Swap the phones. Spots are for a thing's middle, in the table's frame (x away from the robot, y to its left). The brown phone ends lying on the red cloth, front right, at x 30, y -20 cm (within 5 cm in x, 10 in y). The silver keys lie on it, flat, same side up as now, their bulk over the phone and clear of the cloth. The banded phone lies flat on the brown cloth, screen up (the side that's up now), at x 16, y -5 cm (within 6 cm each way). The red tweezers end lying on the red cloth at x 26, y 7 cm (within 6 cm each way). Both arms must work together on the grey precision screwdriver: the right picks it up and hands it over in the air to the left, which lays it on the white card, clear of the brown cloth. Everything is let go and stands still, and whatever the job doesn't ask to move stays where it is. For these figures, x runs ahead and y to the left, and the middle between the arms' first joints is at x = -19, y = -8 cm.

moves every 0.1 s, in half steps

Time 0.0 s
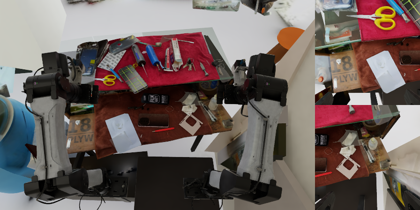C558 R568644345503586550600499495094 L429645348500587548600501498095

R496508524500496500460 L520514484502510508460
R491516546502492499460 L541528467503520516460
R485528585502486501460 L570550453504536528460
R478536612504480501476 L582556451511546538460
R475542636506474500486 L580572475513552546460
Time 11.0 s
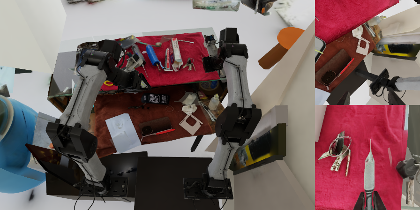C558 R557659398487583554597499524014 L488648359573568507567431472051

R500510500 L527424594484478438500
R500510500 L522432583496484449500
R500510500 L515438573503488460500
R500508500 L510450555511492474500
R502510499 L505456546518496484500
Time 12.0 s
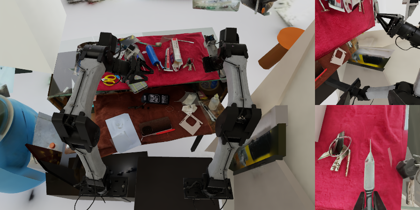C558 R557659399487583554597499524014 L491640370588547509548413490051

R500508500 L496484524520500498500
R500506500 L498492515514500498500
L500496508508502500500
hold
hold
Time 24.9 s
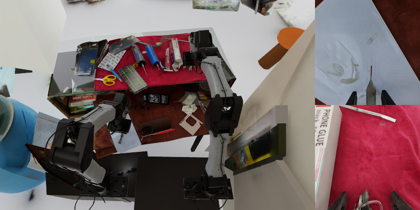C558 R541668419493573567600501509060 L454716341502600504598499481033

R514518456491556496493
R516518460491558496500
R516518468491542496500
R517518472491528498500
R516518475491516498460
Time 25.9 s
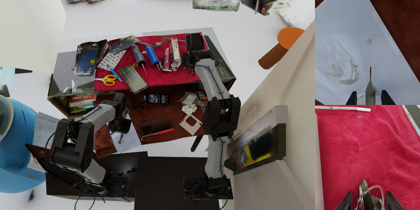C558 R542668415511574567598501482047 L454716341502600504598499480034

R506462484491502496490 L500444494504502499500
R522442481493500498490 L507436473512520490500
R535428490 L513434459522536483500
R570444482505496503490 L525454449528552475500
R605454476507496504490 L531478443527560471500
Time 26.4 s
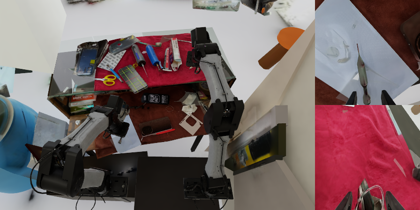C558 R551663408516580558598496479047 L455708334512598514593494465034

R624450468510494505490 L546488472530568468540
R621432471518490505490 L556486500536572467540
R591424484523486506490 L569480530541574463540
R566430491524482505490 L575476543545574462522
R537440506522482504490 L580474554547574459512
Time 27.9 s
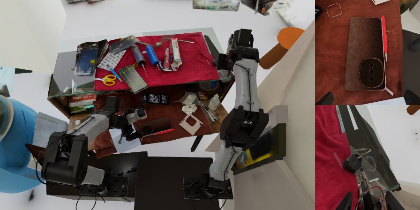C558 R578656399512578561598499481047 L477706343564575517530496405094

R501482510508500500490 L512478513508504491500
R502492506 L510480512507504494500
L507488508505502496500
R502504501 L503494503
R502510499
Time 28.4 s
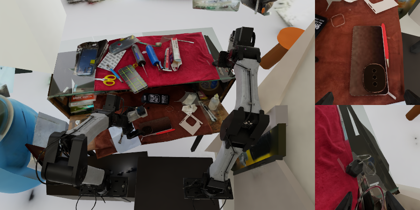C558 R578653400512575565598499482047 L479703345567572518528498404094

R502512499
R502512499
R502512499
R502512499
R500512500
R500512500
R500510500
R500510500
R500510500
R500506500
hold
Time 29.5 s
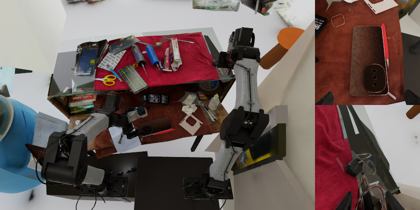C558 R578654400512576564598499482047 L479703345567572518528498404094

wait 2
L509522504
L519542507
L522560510498496501500
L523570514
L518562518501494502500
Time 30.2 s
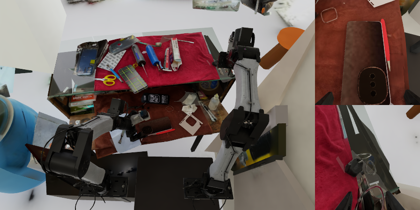C558 R578654400512576564598499482047 L482712344568572516527496404094

L515552523504494501500
L510538522504494501500
L507532519502496501500
L504522515
L503516510
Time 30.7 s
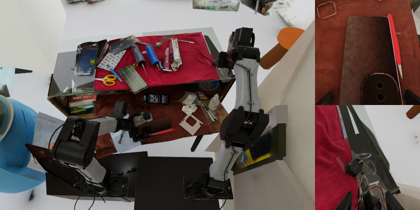C558 R578654400512576564598500482047 L484717346568571518528498404094

L500514506
L499514502
L498514501
L498514501497496503500
L498514501
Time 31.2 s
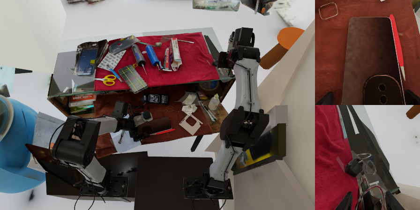C558 R578654400512576564598500482047 L485717347568571519528499404094

L498512499
L495510497497498503466
L495510497497498503466
L495510491495498504482
L495510489495500504484
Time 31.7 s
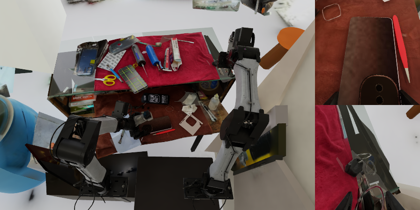C558 R578654400512576564598500482047 L485717348568570521529500404077

L495510489495500504484
L495510489495500504484
L498480492
L500452492
L514416490494494502490
L529386492498488501490
L554350499503482497490
L571318517512476490490
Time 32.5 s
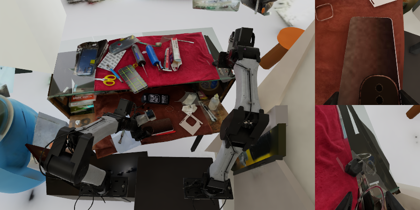C558 R578654400512576564598500482047 L488707342560578517534495406077

L581300527515472487490
L581298527515468485490
L582304531513464486490
L581308535513460486490
L586316559513456486490
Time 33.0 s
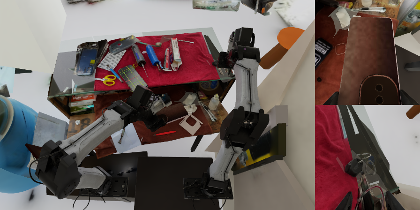C558 R578654400512576564598500482047 L504678344555578529549498413077

L588330583512454484490
L588362612511454487490
L587382629513454486490
L583402643515458485490
L578414648516462483490
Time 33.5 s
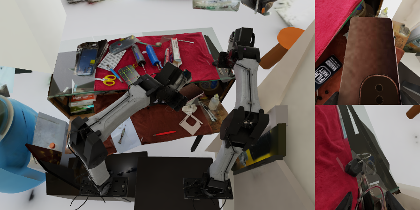C558 R578654400512576564598500482047 L524665359546582534565495424077

L564418663525460480490
L544420687534452480490
L524414693543448477490
L513398667545458477490
L507372610546474472490
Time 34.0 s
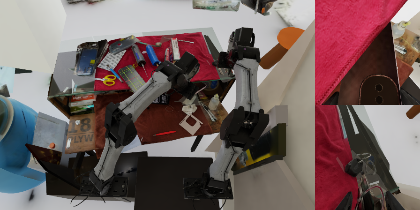C558 R578654400512576563598500482047 L532672374535588532576493435077

L504368601552480472490
L504370601554484472490
L504370601554484472490
L504370599554484472490
L504370599557484473490
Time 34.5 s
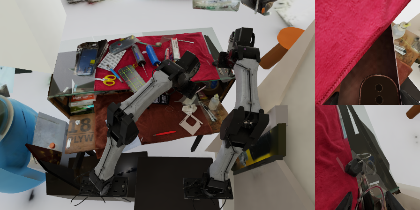C558 R578654400512576563598500482047 L533672374535588532577492436077

L504370599557484473490
L502370599555484474490
L501436548527492486490
L499500498499502498490
L490500480502500499490
L483492463506500498490
L480456445518500491490
L492400442535500477490
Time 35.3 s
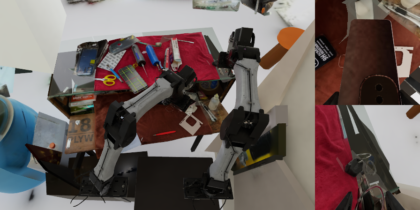C558 R578654400512576563598500482047 L523689362519596520578497438077

L500364444546502466490
L504364449547500461490
L494382450547498459490
L484402446543496461490
L484390453544496458490
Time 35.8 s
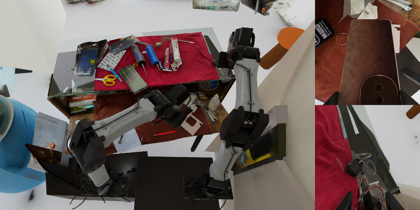C558 R578654400512576563598500482047 L515681342525592532576502435077

L494364466547496453490
L515334502546494451490
L525320528541494453490
L533322549536494458490
L532320553533494463490
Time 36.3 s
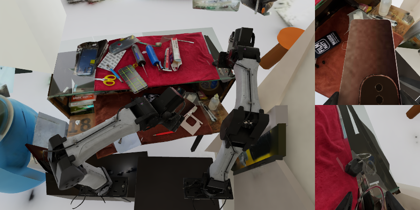C558 R578654400512576563598500482047 L514663338536582545577501436077

L532344576530494468490
L534372596526494474490
L538410616521496479490
L543426621517498480490
L549432619517502480490
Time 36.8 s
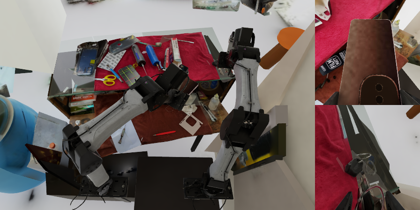C558 R578654400512576563598500482047 L518655357535579551582501442077

L554430616519504478490
L557432611521506477490
L557440604519508478490
L557450598519508480490
L557456596517508480490
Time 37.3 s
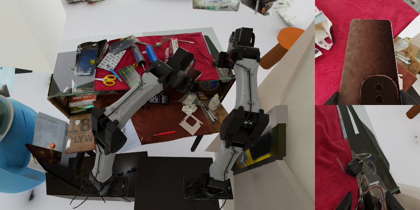C558 R578654400512576563598500482047 L526659376534580550582501443077

L550454581518508482490
L545446568517508480490
L529434544519508480490
L518430526518506482490
L513430517518506482490
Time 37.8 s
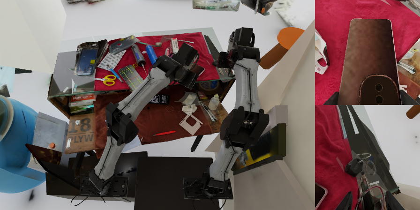C558 R578654400512576563598500482047 L531663385534580550582500443077

L513430517518506482490
L514430519518506482490
L514430519518506482490
L514434519518504482490
L513448515515502485490
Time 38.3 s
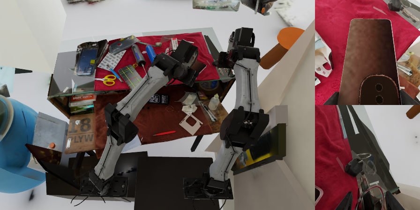C558 R578654400512576563598500482047 L532658386538577551581499441077

L510464512511502488490
L509468508510500491490
L504472505508500493490
L501478502505500496490
L498482499
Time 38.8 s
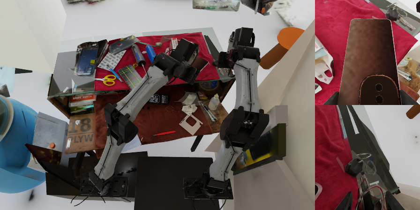C558 R578654400512576563598500482047 L533656387541574554580499441077

L497484497
L497488497
L496490495
L496494495
L496496495
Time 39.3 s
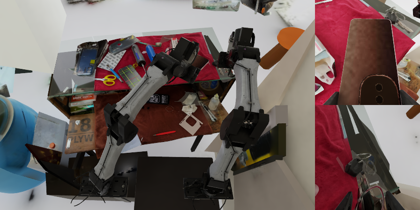C558 R578654400512576563598500482047 L533654387542573555580499441077

L496498495
L497502497
L497504497
hold
hold
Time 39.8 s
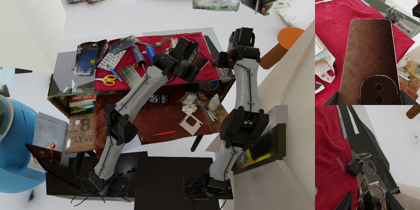C558 R578654400512576563598500482047 L533654387541573554580499441077

hold
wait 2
L500504500
L499524504
L498544509
L501560516
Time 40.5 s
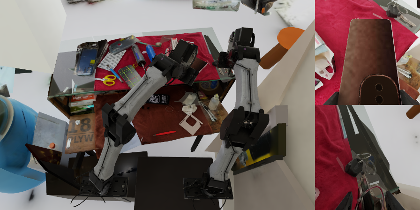C558 R578654400512576563598500482047 L531658386540575553580499441077

L510562526
L517550530507500494490
L521540529508500493490
L519526524507500494490
L514528519
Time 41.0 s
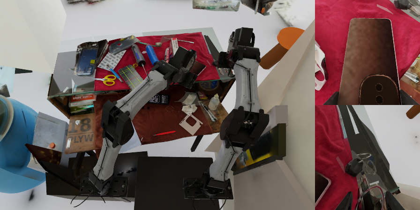C558 R578654400512576563598500482047 L533666389541573554581499441077

L510524514
L510526512
L507524510500500500514
L507524510500500500512
L507526508498500501509
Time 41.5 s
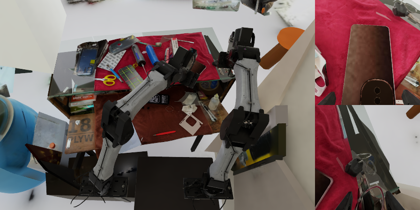C558 R578654400512576563598500482047 L534664391543570557581499441088

L501534502495500504500
L498538499493500506500
L497538497492500507500
L493504490493500504500
L486476481495500504500
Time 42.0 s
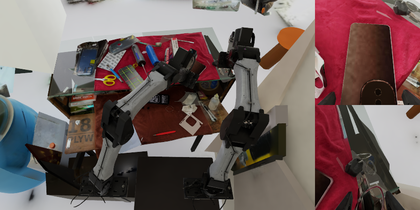C558 R578654400512576563598500482047 L534666391542571556581499441088

L477464457495506504500
L470454434497512503500
R474502497 L461472395497522505500
R451502495500504500490 L457490367497532505500
R414502491502508499490 L460512353497540505460
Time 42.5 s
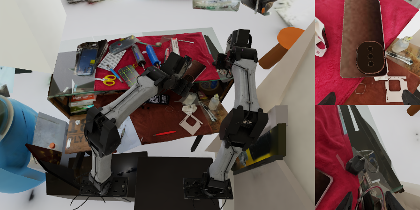C558 R575658399512578561598500481046 L524665374543576548575499434079

R381488491506510498490 L474520353501546502460
R367474486510514497490 L473538364501550502461
R373462487512518499490 L468552374501550502481
R400464485512522499490 L457570396501552502490
R423470485510522499490 L453584409500554500500
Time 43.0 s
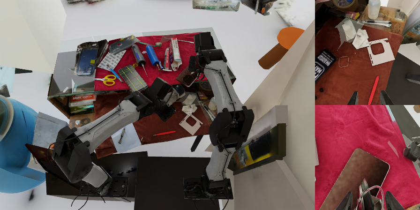C558 R546660398513579561598500480046 L514677348551580531553499415030

R456472486508522498490 L449598431500556500500
R476472490508518498490 L444606452500554500500
R494476493507514496490 L453598468501550498500
R503482495505512496490 L462588476503548497500
R505484496503508495490 L479562483505540494500
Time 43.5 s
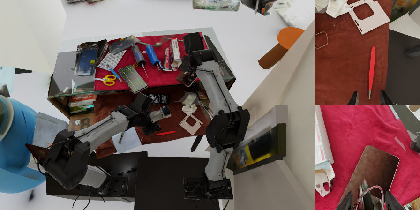C558 R541658397517577562596500473046 L500699340555582516530498405030

R503486497503506495490 L488550487503534495500
R501486498 L499530488501524496500
R499486498 L505518488499516496500
R499486498 L507510488497512497500
R500492500 L505510488493508498500
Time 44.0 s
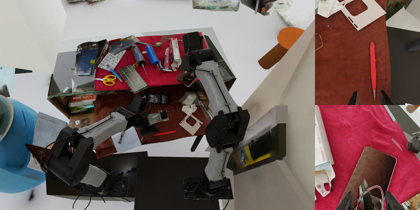C558 R541656397519576562596499471046 L499702340558581513519502402030

R502496499 L502512487492506500500
L502512485492504500500
L501510487492502500500
L501506489494502500500
L499506490
